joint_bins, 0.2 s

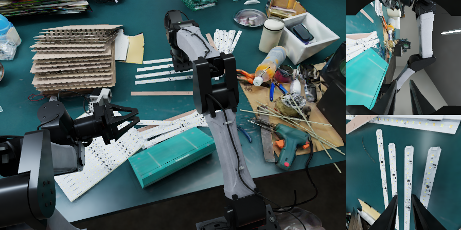R joints 3 149 137 -55 13 96, 592 -196 35, 38 -19 -90, -91 7 -40, 29. L joints -1 95 30 68 83 -94, 290 19 184, 9 -100 -1, 2 -1 100, 28. Camera -108 7 717, 57 -13 -81, -23 -97 -1

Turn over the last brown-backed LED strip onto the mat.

130 117 123 114 128 136 80 128 128 128 128 128 128 79
